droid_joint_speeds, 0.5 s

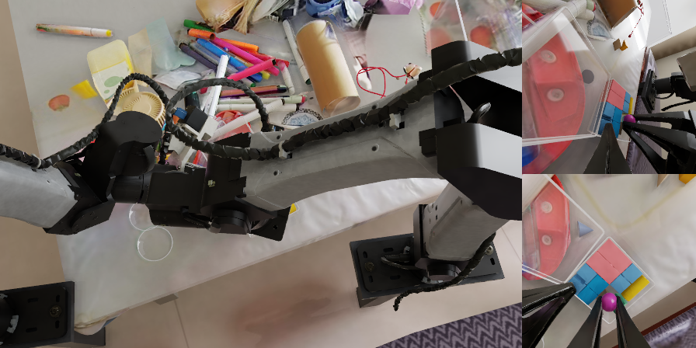R joints 77 96 54 -52 17 102, 105 -75 36, 27 -13 -95, -41 -91 1, 18. L joints -56 100 26 37 28 -39, 142 -36 33, 1 -84 -54, -51 -47 72, 0. Camera -107 -52 700, 37 -5 -93, -14 -99 0

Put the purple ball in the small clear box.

[0.00, -0.04, 0.02, -0.06, -0.01, -0.01, 0.69, 0.00, 0.00, 0.00, 0.00, 0.00, 0.00, 1.00]
